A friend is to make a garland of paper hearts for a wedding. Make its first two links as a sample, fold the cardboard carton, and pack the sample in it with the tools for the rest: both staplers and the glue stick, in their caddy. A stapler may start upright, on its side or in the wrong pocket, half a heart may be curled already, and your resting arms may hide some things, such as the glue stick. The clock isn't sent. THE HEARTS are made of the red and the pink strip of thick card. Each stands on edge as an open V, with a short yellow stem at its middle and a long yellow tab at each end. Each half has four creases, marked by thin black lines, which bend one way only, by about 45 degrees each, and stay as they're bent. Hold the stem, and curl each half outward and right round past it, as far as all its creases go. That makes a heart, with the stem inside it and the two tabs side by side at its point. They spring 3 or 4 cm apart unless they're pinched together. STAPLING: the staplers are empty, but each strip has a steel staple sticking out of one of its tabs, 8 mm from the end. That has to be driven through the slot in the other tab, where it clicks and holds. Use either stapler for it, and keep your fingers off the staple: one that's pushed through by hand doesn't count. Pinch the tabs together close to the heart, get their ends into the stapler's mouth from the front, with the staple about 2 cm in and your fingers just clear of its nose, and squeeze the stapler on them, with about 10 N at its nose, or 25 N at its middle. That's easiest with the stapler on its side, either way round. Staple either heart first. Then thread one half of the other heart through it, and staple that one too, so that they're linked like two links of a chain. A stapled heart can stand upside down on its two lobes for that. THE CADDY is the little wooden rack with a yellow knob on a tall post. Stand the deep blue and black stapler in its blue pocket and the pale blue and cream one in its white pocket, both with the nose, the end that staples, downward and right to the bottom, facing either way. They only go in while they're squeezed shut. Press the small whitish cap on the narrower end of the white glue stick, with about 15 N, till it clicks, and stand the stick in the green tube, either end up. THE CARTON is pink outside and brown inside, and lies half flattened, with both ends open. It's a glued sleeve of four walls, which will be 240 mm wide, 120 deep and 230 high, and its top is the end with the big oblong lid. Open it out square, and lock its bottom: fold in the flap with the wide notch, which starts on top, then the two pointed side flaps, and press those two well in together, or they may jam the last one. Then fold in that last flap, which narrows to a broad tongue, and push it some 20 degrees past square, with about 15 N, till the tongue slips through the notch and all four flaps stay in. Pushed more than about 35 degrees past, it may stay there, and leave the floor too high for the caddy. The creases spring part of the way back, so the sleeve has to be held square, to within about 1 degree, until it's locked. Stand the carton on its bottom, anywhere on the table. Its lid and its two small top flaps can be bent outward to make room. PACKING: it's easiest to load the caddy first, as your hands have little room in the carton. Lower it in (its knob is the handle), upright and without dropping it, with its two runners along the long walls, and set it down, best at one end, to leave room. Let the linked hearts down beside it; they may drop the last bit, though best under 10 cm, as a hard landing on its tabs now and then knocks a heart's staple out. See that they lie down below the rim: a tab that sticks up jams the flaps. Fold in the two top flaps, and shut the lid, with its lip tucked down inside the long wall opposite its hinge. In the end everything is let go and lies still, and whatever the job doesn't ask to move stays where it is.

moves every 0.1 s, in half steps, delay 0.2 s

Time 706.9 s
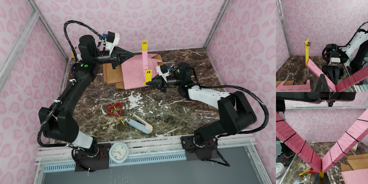C559 R504657355400502492492501600005 L490618368599500510510493401000

R492482495506498505496 L506498505512504499500
R492482495506498505496 L506496503510504499500
R492482495506498505496 L504492498510502499500
R492482497504498504496 L505490494508502499500
R494484499 L503492494506502501500
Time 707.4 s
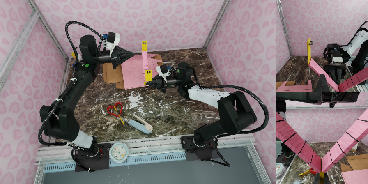C559 R504656355400502492492501600005 L490619369599500510510496401000

R496488502 L503492494
R498490502 L503494494
R498490502 L503494494
R498492502 L503492494
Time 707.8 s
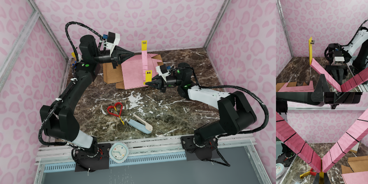C559 R503656354400501491491500600005 L490619369599499510510499401000

R498492502 L503492494
R498492502 L503492494
R498492502 L503492494
R498492502 L503492494
R498492502 L503492494
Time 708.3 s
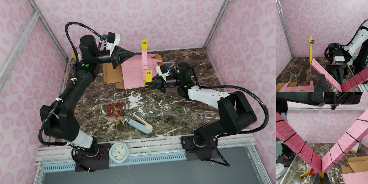C559 R503655354400501491491500600005 L490619369599500510510499401000

R498492502 L503492494
R498492504 L502494496
R498494504 L502494496
R500494504 L502494496
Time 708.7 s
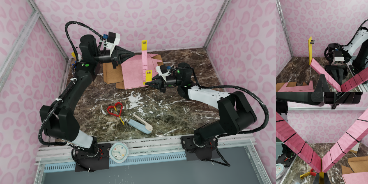C559 R503655354400500491491500600005 L490619369599500510510498401000

R500494504 L502494496
R500494504 L500494496
R500494504 L500494498
R500494504 L500494498
R500496504 L500494496
R500496502 L500496498
L500496498
L500496498
L526480498506500499500
L552462500510500497500
L574464504508498499500
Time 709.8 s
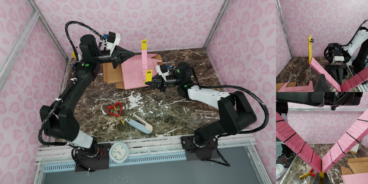C559 R503654354400500491491499600005 L491618369600500510510498400000

L577480515504494500500
L546516544498490502500
L518544572496488502500
L499558586496490502500
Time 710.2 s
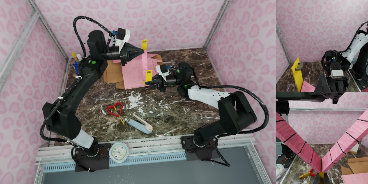C559 R503654354400500491491499600005 L503613367600498505505504400000

L491562578498492500500
L489556561502494498500
L490552547504496498500
L490562543
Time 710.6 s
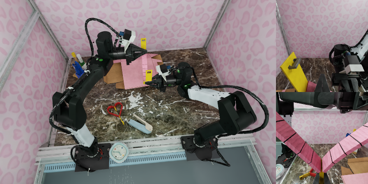C559 R503654354400500491491499600005 L505624378600501509509498400000

L490580541
L489594537
L489592533
L490588519
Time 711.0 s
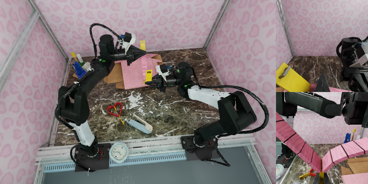C559 R503654354400500491491499600005 L504633385599501510510498401000

L491586507506500499500
L492584497506500499500
L493582483506500499500
L492582471508500499500
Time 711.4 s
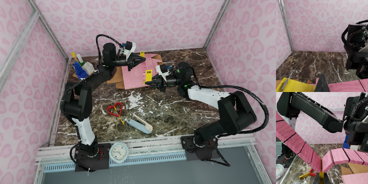C559 R503654354400500491491499600005 L504648387599502510510496401000

L495578465508500497500
L496554449512498495500
L500532432517498493500
L502512428517498493500
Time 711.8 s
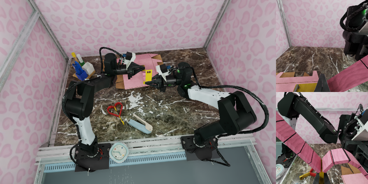C559 R503654354400500491491500600005 L503661383599502510510495401000

L505486420519498494500
L505470418519496494500
L505476416515496493500
L504478426510496495500
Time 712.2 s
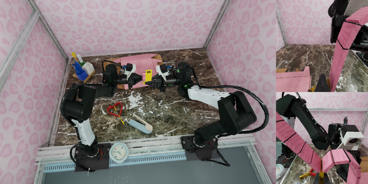C559 R503655354400500491491500600005 L503668371600502509509497400000

L504476434508498495500
L478462472510498495500
L456446500517500493500
R500506504 L448442518517502493500
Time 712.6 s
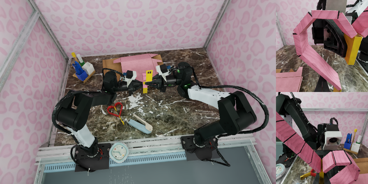C559 R503654353401500490490499599005 L504668361599501511511499401000

R500508504 L444442495510504497500
R500508500 L446448469502504500500
R500508498 L460438452500506500500
R500508498 L474434454500504500500
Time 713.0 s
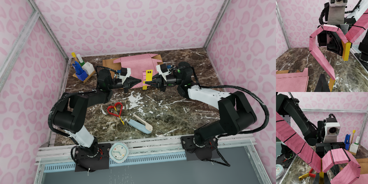C559 R503653354400499491491498600005 L497661363599499512512504401000

R500508496 L487440459498504500500
R500508496 L493438467498500500500
R500508496 L496410455
R500508496 L497388442
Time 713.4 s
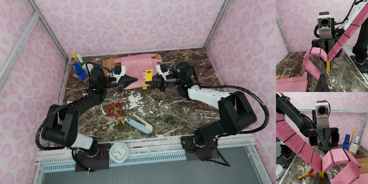C559 R503653354400499492492498600005 L493650357599498510511507401000

R500508496 L500374428
R500508496 L500378428492498499500
R500508498 L507398440488496501500
R500506498 L514416451482494502500
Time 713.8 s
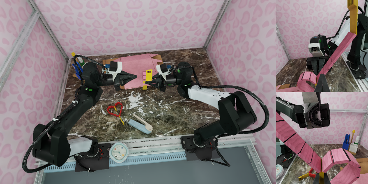C559 R503653354400500492492498600005 L493629346600495508509513401000

R500506498 L540446477476494504500
R500506498 L558470499473492506500
R500506498 L567496518475490506500
R500506498 L564512532479488506500
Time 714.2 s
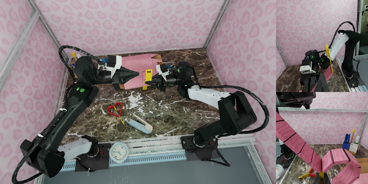C559 R503654354400500492492499600005 L498613336600495505506512401000

R500506498 L537528509486486503500
R500506498 L512532481494488499500
R500506498 L496536455498490498500
R500504500 L489534445500492496500
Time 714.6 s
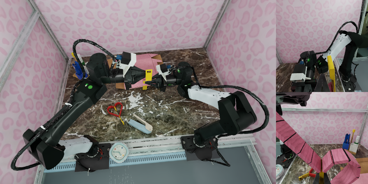C559 R503654354400500492492499600005 L508615337600499506507503400000

L493540447503492494500
L498552454503492494500
L501558462503492494500
L502562474503492492500
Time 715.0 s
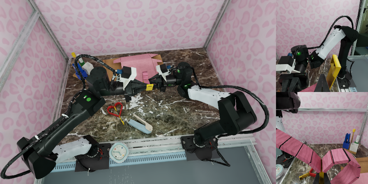C559 R503654354400500491492499600005 L507623326600500507507501400000

L500562482505492490500
L499560486505492490500
L502556498505494490500
L503552506505494492500
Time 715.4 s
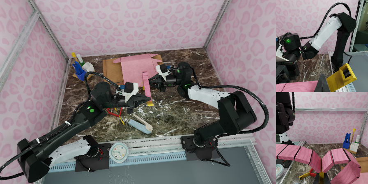C559 R503654354400500491491499600005 L508637320600502508508500400000

L505556514503494492500
L507564517501496494500
L502566528503496494500
L497560536505496492500
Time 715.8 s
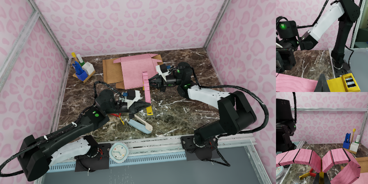C559 R503654354400500491491499600005 L509650320600504509509498400000

L492552542507498489500
L491530553511500485500
L493512564515502483500
L494494566518502481500
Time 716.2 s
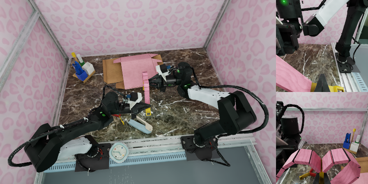C559 R503654354400500491491499600005 L510664327599507511512495401000

L492480568517504483500
L492466574519506486500
L489464577517506487500
L490468565513506491500
